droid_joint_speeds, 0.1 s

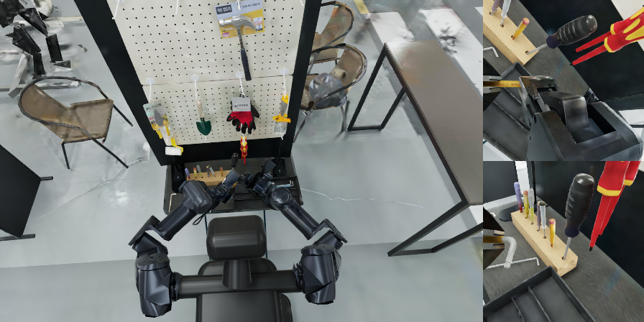R joints -25 -23 37 -96 -118 14 -56, 522 -22 230, 51 47 -72, -40 -61 -69, 7. L joints -33 24 -43 -112 49 76 24, 485 20 229, 60 -31 -74, -66 -72 -22, 6. Camera -159 -25 1448, 55 -1 -84, -6 -100 -3

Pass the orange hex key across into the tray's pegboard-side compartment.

[-0.03, 0.00, 0.01, 0.02, -0.02, 0.01, -0.05, 1.00, -0.01, 0.02, 0.01, 0.01, -0.02, 0.00, 0.01, 1.00]
